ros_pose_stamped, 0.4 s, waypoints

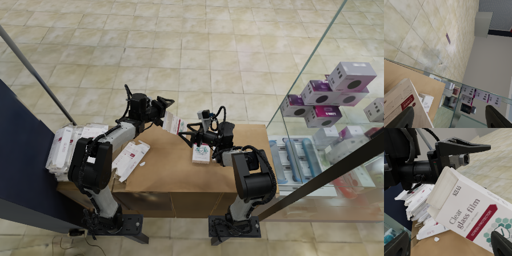R 354 -33 170, 37 93 -7, 77 -35 -54, 93. L 467 42 170, 62 -68 -40, 33 -24 91, 78. Camera -129 -47 943, 54 -1 -84, 1 -100 2
right_pose: {position: {x: 0.3542, y: -0.0325, z: 0.1702}, orientation: {x: -0.696, y: -0.223, z: -0.436, w: 0.526}}
right_gripper: {position: 0.0932}
left_pose: {position: {x: 0.4674, y: 0.0418, z: 0.1700}, orientation: {x: 0.768, y: 0.333, z: 0.177, w: 0.519}}
left_gripper: {position: 0.0785}

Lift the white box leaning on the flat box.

right_pose: {position: {x: 0.3773, y: -0.0455, z: 0.1316}, orientation: {x: -0.633, y: -0.398, z: -0.587, w: 0.309}}
right_gripper: {position: 0.0940}
left_pose: {position: {x: 0.4672, y: 0.0418, z: 0.1696}, orientation: {x: 0.768, y: 0.332, z: 0.177, w: 0.519}}
left_gripper: {position: 0.0787}
